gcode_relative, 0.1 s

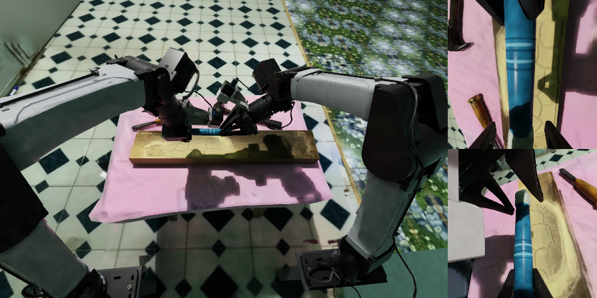R 354 -26 128, -13 83 -54, 95 -6 -32, 19. L 358 79 126, 27 -18 -94, -96 6 -29, 51. Camera -8 21 583, 55 -8 -83, -8 -100 4

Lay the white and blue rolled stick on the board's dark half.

T1 G91 G1 X-0.6 Y-2.4 Z0.2 A0.0 B0.0 C0.0 S0.0
T2 G91 G1 X0.2 Y2.4 Z0.7 A0.0 B0.0 C0.0 S52.2
